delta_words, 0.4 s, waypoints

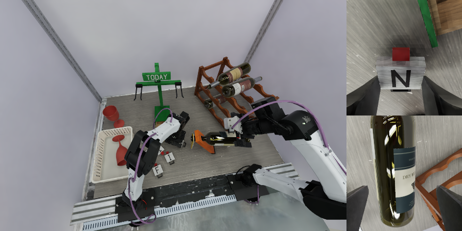R 278 561 263, -51 82 24, 2 -27 96, 87. L 37 795 306, -6 100 0, 33 2 94, 50. Camera 824, 0 84 54, 100 1 0

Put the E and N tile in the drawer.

R right 0 tipaway 0 open 1 L left 33 up 33 near 14 tipnear 2 cw 18 tipright 1 close 11
